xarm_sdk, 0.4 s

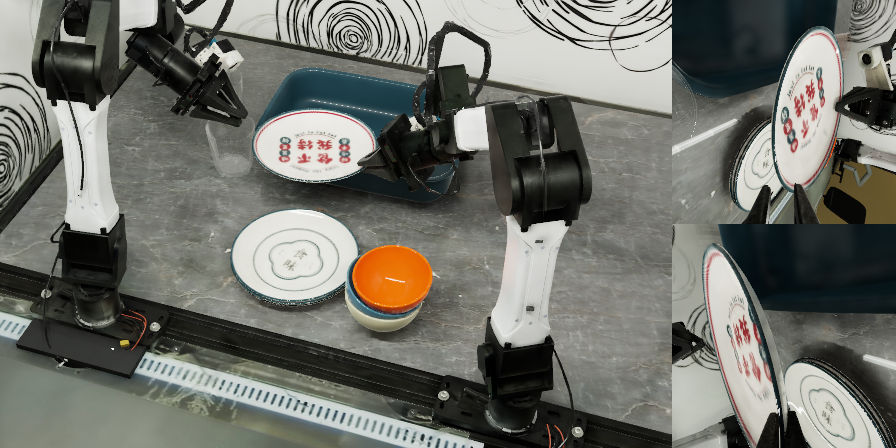R 304 -11 137, 12 80 -59, -16 -57 -81, 4. L 320 211 165, 3 -82 -57, -2 -57 82, 16. Camera -765 -302 1089, 68 22 -70, 31 -95 0
right.set_servo_cartesian([303.7, -11.1, 136.9, -125.9, 3.5, -11.4])
right.set_gripper_position(38)
left.set_servo_cartesian([320.3, 210.7, 165.5, 125.0, -1.8, 0.6])
left.set_gripper_position(150)

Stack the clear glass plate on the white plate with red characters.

right.set_servo_cartesian([374.8, -3.2, 144.0, -126.3, 1.3, -12.7])
right.set_gripper_position(0)
left.set_servo_cartesian([252.2, 203.3, 136.7, 125.5, 0.3, -1.1])
left.set_gripper_position(149)
